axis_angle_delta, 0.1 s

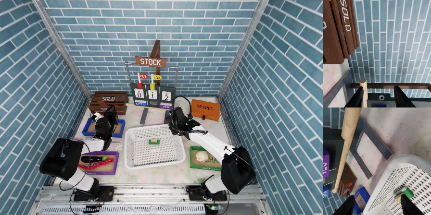R 354 -115 174, 63 24 -74, -63 -41 -66, 67. L 440 249 206, 100 2 -2, 2 -1 100, 46. Camera -126 -51 893, 64 -1 -76, -1 -100 1

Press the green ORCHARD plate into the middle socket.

right position: -2.4 1.3 -1.9; rotation: -0.90 0.00 0.44 15.6; gripper: 6.7
left position: -0.3 0.1 0.7; rotation: -0.33 -0.74 -0.59 1.4; gripper: 4.6
